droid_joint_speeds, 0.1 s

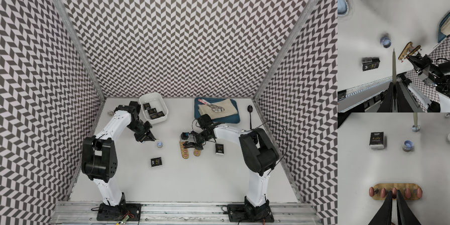R joints 26 114 72 -29 -42 -65, 323 -24 44, -9 70 -71, 99 13 0, 10. L joints -8 103 84 -70 37 -39, 318 156 136, -8 -60 -79, 53 -70 48, 8. Camera -105 64 884, 63 1 -78, 1 -100 -1

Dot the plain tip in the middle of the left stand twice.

[0.00, -0.01, 0.02, -0.01, 0.00, 0.00, 0.93, 0.00, 0.00, 0.00, 0.00, 0.00, 0.00, 1.00]
